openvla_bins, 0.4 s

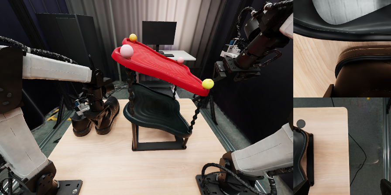R 334 -78 451, -1 46 89, 100 -2 3, 94. L -233 131 526, -6 90 43, 21 -41 89, 23. Camera 487, 2 -82 -58

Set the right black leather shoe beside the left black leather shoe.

128 128 128 128 128 128 255 128 126 129 130 128 127 146
